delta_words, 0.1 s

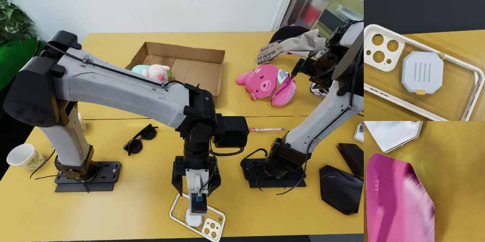R 499 439 532, 12 91 39, 83 12 -55, 89. L 34 453 110, 1 88 -48, -100 2 3, 66. Camera 551, 0 80 60, 100 0 0

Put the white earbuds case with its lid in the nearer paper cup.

R left 10 away 5 tipnear 7 ccw 4 tipleft 9 open 1 L right 3 down 7 near 5 tipnear 1 tipleft 2 close 1
